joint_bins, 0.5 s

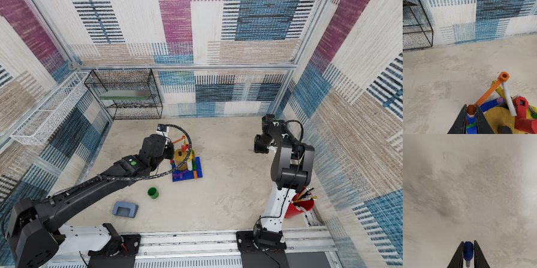R joints -12 118 94 -60 -4 92, 411 -379 60, 10 4 -99, -97 24 -9, 11. L joints -41 80 60 -13 -24 -16, 364 83 222, 84 -19 -51, -21 -98 1, 10. Camera -45 -60 794, 62 -1 -78, -3 -100 -1

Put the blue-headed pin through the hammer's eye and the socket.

141 92 93 159 103 84 0 128 128 128 128 128 128 0
